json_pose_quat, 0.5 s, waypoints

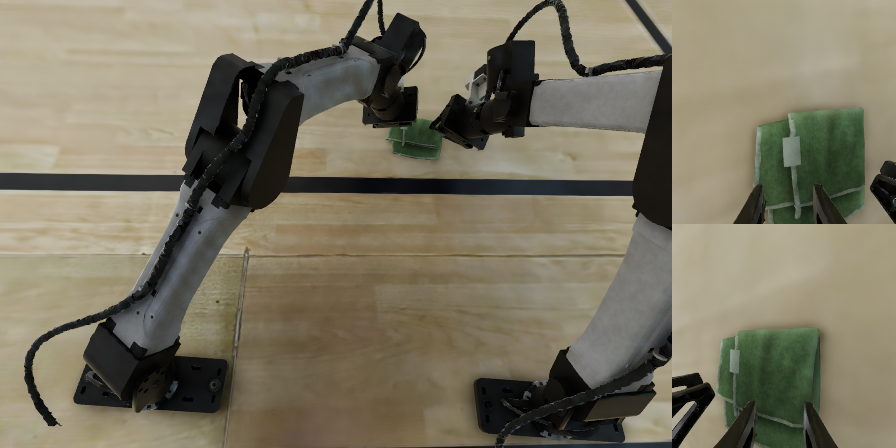R 501 -163 42, 52 33 -78, -11 -89 -45, 33. L 516 -76 41, 41 -38 -83, -17 -93 34, 34. Camera -25 42 562, 48 -1 -88, 6 -100 4
{"right": {"position": [0.501, -0.163, 0.042], "rotation": [0.208, -0.938, 0.115, -0.254], "gripper": 0.033}, "left": {"position": [0.516, -0.076, 0.041], "rotation": [0.187, 0.955, -0.043, 0.225], "gripper": 0.034}}

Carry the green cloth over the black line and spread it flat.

{"right": {"position": [0.479, -0.186, 0.098], "rotation": [0.207, -0.937, 0.117, -0.257], "gripper": 0.034}, "left": {"position": [0.499, -0.049, 0.101], "rotation": [0.190, 0.954, -0.040, 0.228]}}
